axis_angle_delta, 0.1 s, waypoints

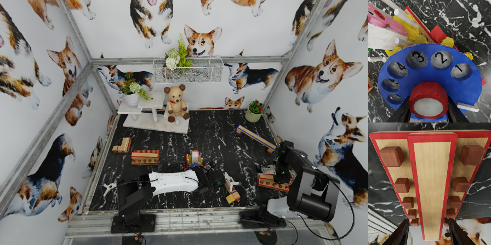R 179 -440 52, -7 -24 -97, 96 -27 0, 53. L 182 3 84, 52 3 -86, -60 -70 -38, 42. Camera -130 71 884, 65 -2 -76, -3 -100 0

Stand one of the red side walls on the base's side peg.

right position: 0.3 -0.6 -1.4; rotation: -0.23 -0.65 0.73 0.2; gripper: 5.2
left rotation: 0.36 0.45 0.82 0.1; gripper: 0.0
